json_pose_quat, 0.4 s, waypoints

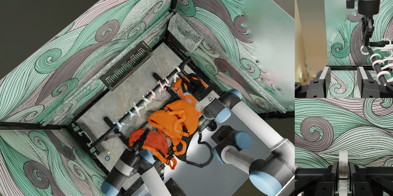R 552 -213 702, 100 -2 -1, -2 -100 0, 12. L 468 113 788, 22 -97 -1, 0 1 -100, 34. Camera 470 107 1645, 12 -11 -99, -69 -72 0
{"right": {"position": [0.552, -0.213, 0.702], "rotation": [0.007, 0.709, -0.007, 0.705], "gripper": 0.012}, "left": {"position": [0.468, 0.113, 0.788], "rotation": [0.079, -0.080, 0.705, -0.701], "gripper": 0.034}}

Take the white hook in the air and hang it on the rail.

{"right": {"position": [0.624, -0.203, 0.764], "rotation": [0.014, 0.696, 0.026, 0.717], "gripper": 0.000}}
